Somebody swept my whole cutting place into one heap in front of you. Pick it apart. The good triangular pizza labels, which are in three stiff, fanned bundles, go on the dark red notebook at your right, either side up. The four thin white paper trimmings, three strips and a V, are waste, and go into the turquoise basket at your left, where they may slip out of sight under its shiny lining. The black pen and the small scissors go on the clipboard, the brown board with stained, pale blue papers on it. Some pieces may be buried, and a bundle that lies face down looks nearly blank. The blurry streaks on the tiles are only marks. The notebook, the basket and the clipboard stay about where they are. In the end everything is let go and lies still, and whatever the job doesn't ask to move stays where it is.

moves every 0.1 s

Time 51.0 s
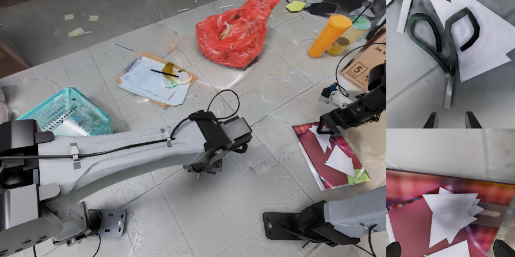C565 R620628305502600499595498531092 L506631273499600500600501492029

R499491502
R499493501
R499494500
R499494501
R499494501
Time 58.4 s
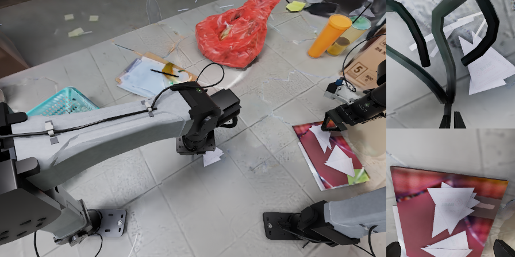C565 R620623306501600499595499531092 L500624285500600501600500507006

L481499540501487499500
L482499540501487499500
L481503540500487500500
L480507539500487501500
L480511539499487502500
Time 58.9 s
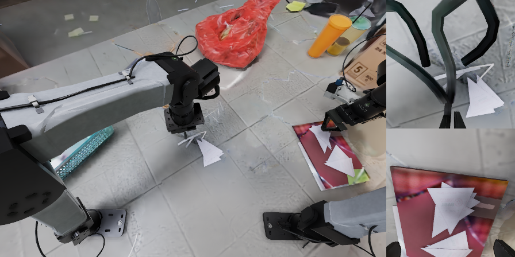C565 R620623306501600499595499531092 L493620302503600505597496524006

L479512539498487502500
L479512540498486501500
L479512538498486501500
L479513538498486501500
L479513538498486501500
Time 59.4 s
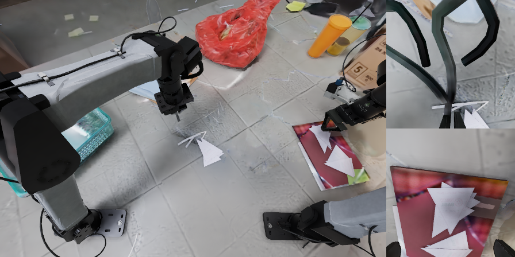C565 R620623306501600499595499531092 L485620318503600507591494541006

L479513538498486500500
L478514538498486500500
L478514539498486500500
L480514538498486500500
L480516538498485500500
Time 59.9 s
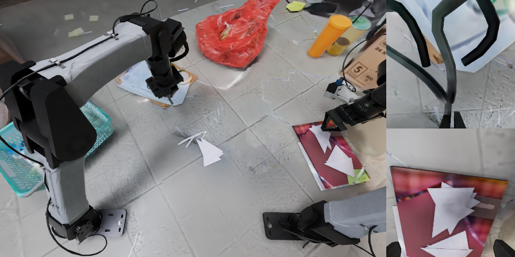C565 R620623306501600499595499531092 L478620335503600509582492556006

L479518538498485499500
L479519537498485499500
L479527535498488499500
L481535533499491499500
L483539528498493499500
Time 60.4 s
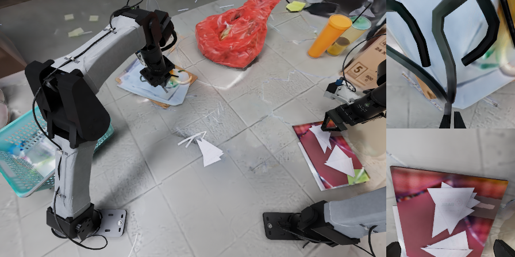C565 R620623306501600499595499531092 L470624349503599512573490568006

L487542521497496499500
L491542515496497500500
L495538508496499500500
L497533505496500500500
L497527503496500500500
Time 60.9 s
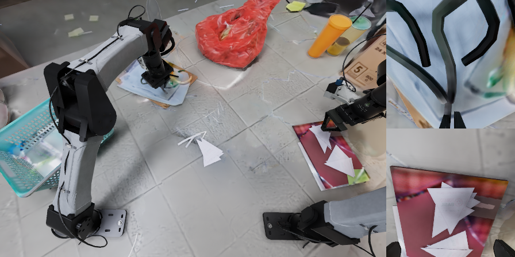C565 R620623306501600499595499531092 L468633354503599511571490570006

L496526501496499500500
L496524501496499500523
L496521501497500499523
L496520500496500500513
L495519499496500500500
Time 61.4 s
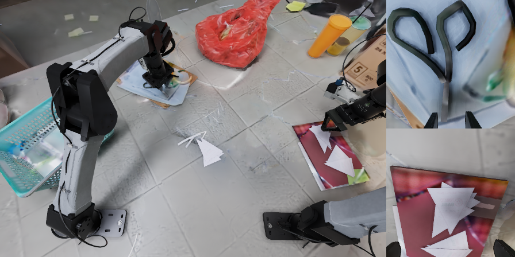C565 R620623306501600499595499531092 L468634354503599511571490570029

L495509497497500499500
L495499495
L495482493500500498500
L496465493503500497500
L497467495503500497500
